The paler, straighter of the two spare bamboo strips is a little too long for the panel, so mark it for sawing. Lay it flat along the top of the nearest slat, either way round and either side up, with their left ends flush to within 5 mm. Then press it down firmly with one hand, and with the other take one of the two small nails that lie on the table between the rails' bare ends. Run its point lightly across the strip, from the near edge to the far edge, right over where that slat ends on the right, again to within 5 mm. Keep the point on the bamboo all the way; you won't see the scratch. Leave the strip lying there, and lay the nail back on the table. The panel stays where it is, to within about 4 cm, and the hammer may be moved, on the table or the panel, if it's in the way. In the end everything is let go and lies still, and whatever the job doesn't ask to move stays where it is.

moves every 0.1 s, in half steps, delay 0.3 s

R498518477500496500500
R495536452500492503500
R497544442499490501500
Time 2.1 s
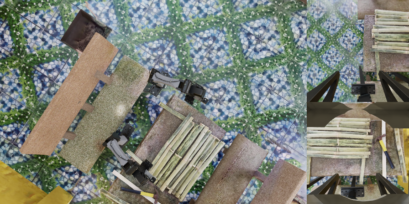C591 R483933122540587471443499418092 L569935252539589474445500416092

R504544432497486497491
R511542431494482494491
R510542424494480494495
R514530442494482494500
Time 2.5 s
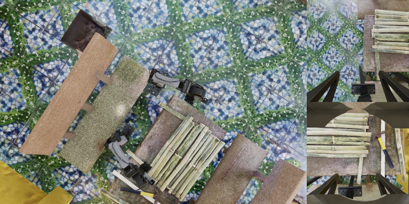C591 R480940116536589473443498418090 L569935252539589474445500416092

R514530439494480494495
R512534438493480493495
R507544427494480494500
R507538441496484493500
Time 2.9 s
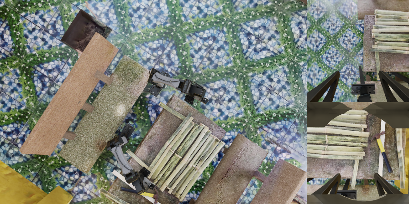C591 R479947106536590476447498415083 L569935252539589474445500416092

R509536441496482493494
R509536438494482494494
R507544427494482494500
R507534438494484494500
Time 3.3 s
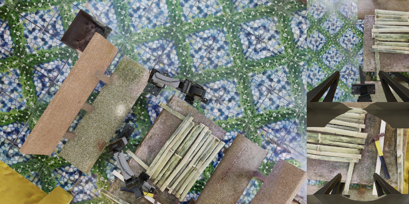C591 R478955096537590478452498413078 L569935252539589474445500416092

R507530438493484493495
R507526432493484493495
R507534421493482493500
R507522432493486493500
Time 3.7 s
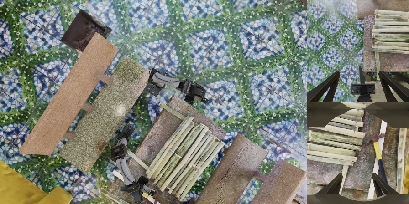C591 R477963088537591481456499410073 L569935252539589474445500416092

R507520432492484491494
R507518429490484493494
R506526417490484493500
R505524434493486493500
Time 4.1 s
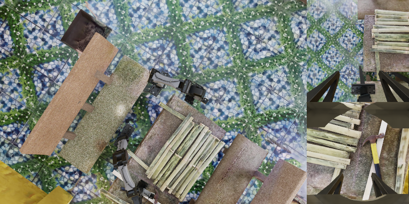C591 R476972079537592484461500408069 L569935252539589474445500416092

R505528436494486491495
R505528434493484493495
R507532424493484493500
R505530436496488493500
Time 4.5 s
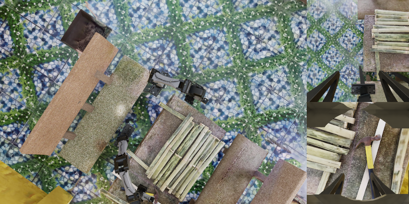C591 R476978069537592485466499406064 L569935252539589474445500416092

R512532455496490493500
R517526469496492493500
R522524473494492491500
R523524475497494491500
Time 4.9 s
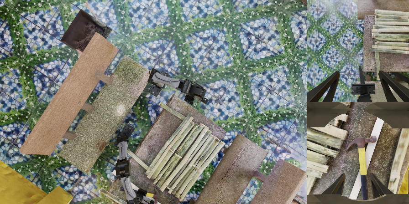C591 R476985060538592487471498404060 L569935252539589474445500416092

R523522478497494491500
R523518481497494491500
R523510481497494491500
R522508482497494491500
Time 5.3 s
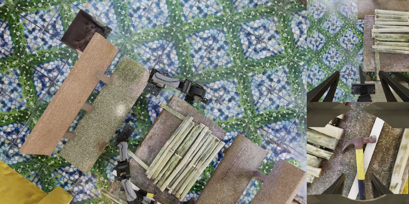C591 R476990057538592487472497404060 L569935252539589474445500416092

R522510482497496491500
R521512485497496491500
R521506488497496491500
R519504490499496493500
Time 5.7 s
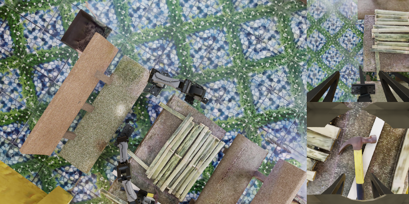C591 R477993055538592487472497404060 L569935252539589474445500416092

R520504495500494492500
R518504496502494493500
R518502496502494493500
R518500496499496493500
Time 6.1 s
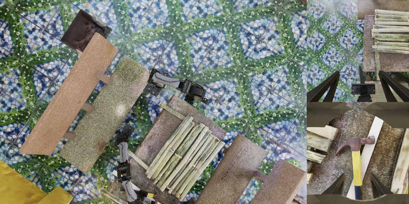C591 R477994054538591485472496404060 L569935252539589474445500416092

R518498496499496493500
R518498496499496493500
R517498497502496493500
R517498497502496493500
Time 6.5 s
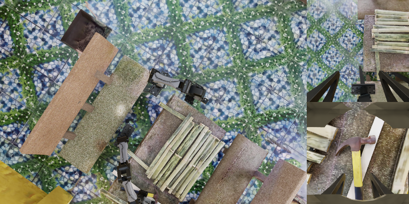C591 R477994054538591486472496404060 L569935252539589474445500416092

R517498497502496493500
R517498497502496493500
R516498499502496493500
R517498497502496493500
R514498500500496494500
R514498500500496494500
R513500502500496494500
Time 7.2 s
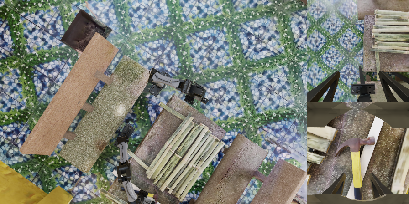C591 R478994054539591485473496404060 L569935252539589474445500416092

R511500500500496494500
R511500500500496494500
R511500500
R511500500
R511500500
R510500499
R507500499
R504500499
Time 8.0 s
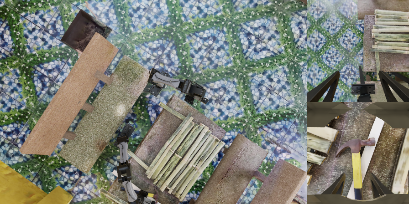C591 R478994054540591486473497404060 L569935252538589474445500416092

R503500497
hold
R510518496
R516536496
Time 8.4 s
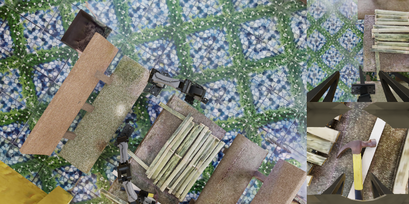C591 R479994054541590486474497403060 L569935252538589474445500416092

R520550495
R520558500503498500500
R517558500
R514550500
R507536502504502501460
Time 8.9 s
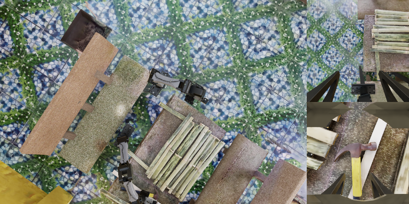C591 R482998053542590485476495403060 L569935252538589474445500416092

R501522504504504501460
R497516506504504501460
R497514503501504501475
R496514504501504501475
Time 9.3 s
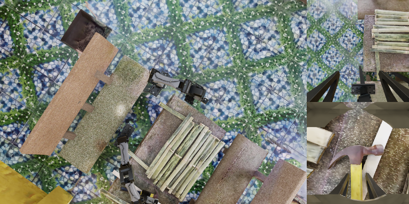C591 R484999052542590486477496403034 L569935252538589474445500416092

R496514504501504501475
R496492504
R496470504
R496442504
R497414503
R499386499
R502366493496504499490
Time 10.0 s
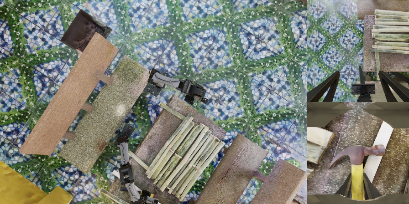C591 R484999052542590487477496403026 L569935252538589474445500416092

R504388493493504496490
R503420500496504496490
R503452509
R501454507
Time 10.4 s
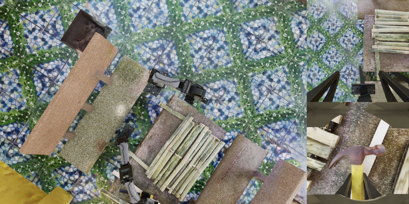C591 R484993052540591488477498403026 L569935252538589474445500416092

R504452499494504494490
R506452494493504493490
R506450492492504494490
R506450492492504494490
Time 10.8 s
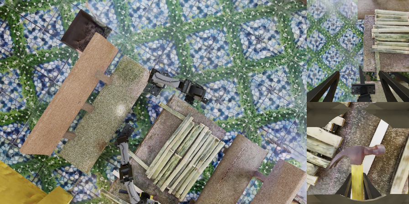C591 R483992053539592491477500403026 L569935252538589474445500416092

R528450515493494493490
R550448535493486493490
R553448538493484493490
R561446552493478493490
R563438556492474491490
R563432562490472490490
R567424566489470489490
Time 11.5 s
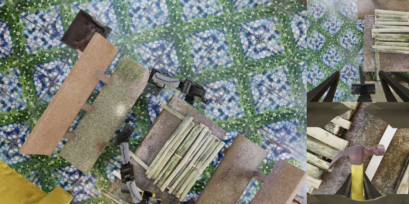C591 R489993057539592494483501401026 L569935252538589474445500416092

R571416570489470489490
R572406569486470486490
R572404572489468486490
R571406573489468486490
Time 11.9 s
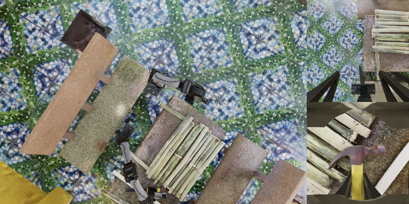C591 R499996066538593502497503400026 L569935252538589474445500416092

R568404570490468484490
R567402569490470481490
R568400568490470481490
R572398569490470481490
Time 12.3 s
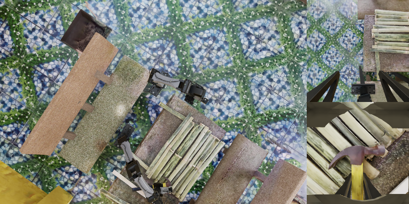C591 R512996076536593508514503401026 L569935252538589474445500416092

R575396569492468480490
R578398566492468480490
R574408565496470482490
R570434566499470484490
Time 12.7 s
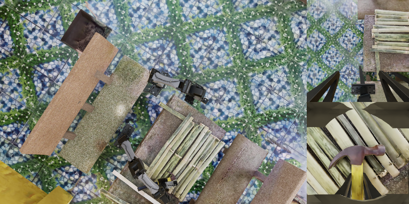C591 R522994086535593513530502404026 L569935252538589474445500416092

R567462569503470489490
R550480560506476492490
R532502542506484492490
R515506521504492490490
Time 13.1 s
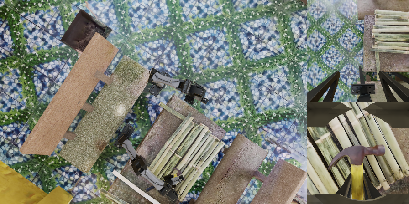C591 R535987095537592515545496411026 L569935252538589474445500416092

R507500510503496489490
R507502499502500487490
R511496495499500484490
R513492493496500484490
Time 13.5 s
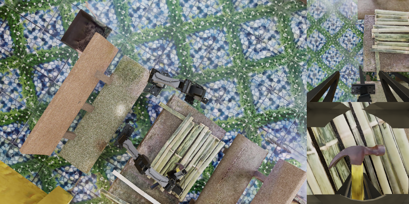C591 R539994103532592522553501415026 L569935252538589474445500416092

R513498490493500487490
R511502489490502490490
R511508489490502493490
R511508489490502493490
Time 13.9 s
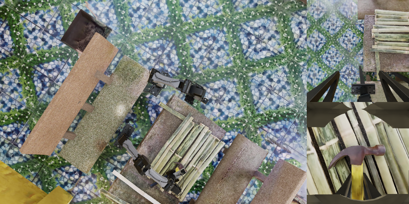C591 R539996103535590525553503415026 L569935252538589474445500416092

R511512489492502494490
R511518489490502496490
R511524489490500496490
R511528489492500497490
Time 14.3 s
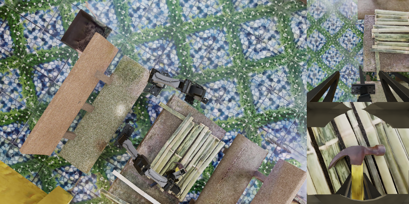C591 R539997103537590525553502415026 L569935252538589474445500416092

R511528489492500497527
R511526489490502498527
R511526489490502498523
R499522496496502504500
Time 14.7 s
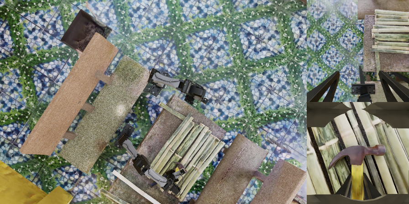C591 R539997103538589525553501415027 L569935252538589474445500416092

R490520496498502507500
R486520497500504508500
R484520498500504508500
R484518498500504508500
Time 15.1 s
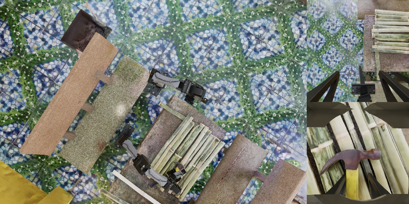C591 R542998102542588522554495416051 L569935252538589474445500416092

R484518498500504508500
R484518498501504510500
R483518500501504510500
R483518500501504510500
R483518500501504510500
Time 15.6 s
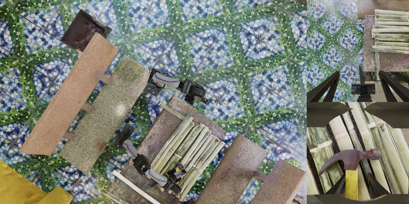C591 R542998102542588521554495416051 L569935252538589474445500416092

R483518500501504510500
R483518500501504510500
R484518501500502508500
R486516503501502507500
R490512501
R494506500
R496504501
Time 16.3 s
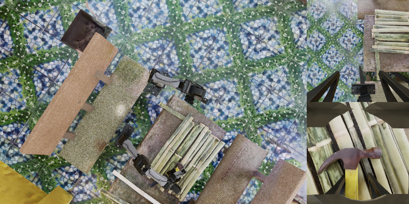C591 R541999102540589521554496416051 L569935252538589474445500416092

R496504501
R496502501
R496502501
R496502501
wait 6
R499470501
R499440501
R485402490500508500500
R472370480501516499500
R445394472501526499500
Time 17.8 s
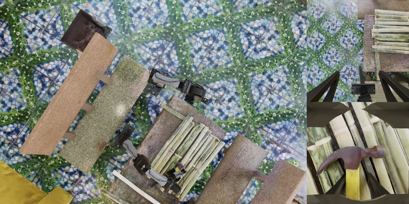C591 R541999102539590521554497416051 L569935252538589474445500416092

R420416461501536499500
R417434458500538497500
R422446453497538494500
R432456449494538491500
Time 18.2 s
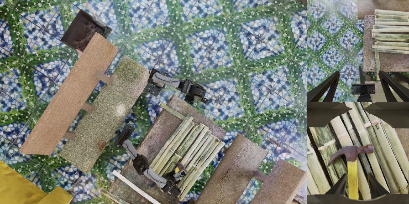C591 R537990099539590520548498412051 L569935252538589474445500416092

R441460451492536489500
R443456441487538487506
R443452435485538487506
R447452437485536487500
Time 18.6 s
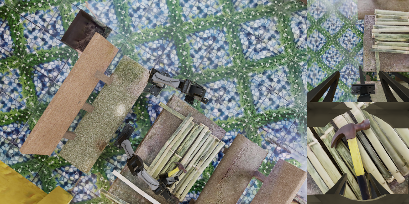C591 R522990095539591517530505405051 L569935252538589474445500416092

R445454434485538487500
R440456435486538488500
R444456440486536488500
R440454435485538490500
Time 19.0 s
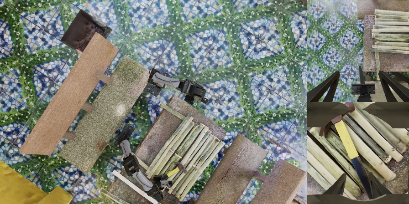C591 R510991088541591510512505401057 L569935252538589474445500416092

R437454435485538490500
R443456438485536490500
R437456435483538491505
R435458435483538491505
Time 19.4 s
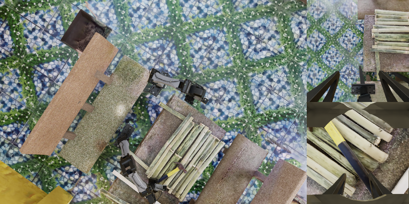C591 R499992082543590502493506400057 L569935252538589474445500416092

R440456438483536491500
R436456434483538491500
R433456434485538493500
R436456437483536494500
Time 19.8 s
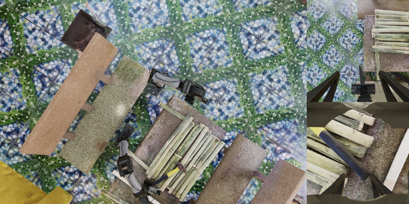C591 R487993076542590495475506403061 L569935252538589474445500416092

R436462434483538494500
R437472433483538494500
R443476433485536496500
R466488439485528496500
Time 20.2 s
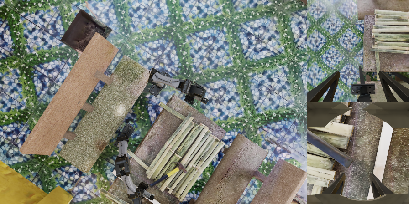C591 R476994069541590487457506410061 L569935252538589474445500416092

R488500447486518497500
R504512455487510498500
R508520462490508498500
R509518466490506498500
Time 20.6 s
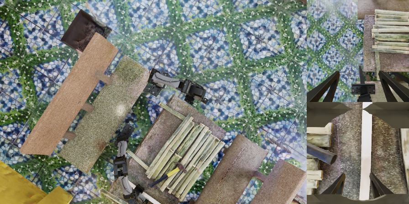C591 R468994063539589478444504417061 L569935252538589474445500416092

R508508468490506498500
R506504469490504498500
R508502470490504498500
R510502470490502498500
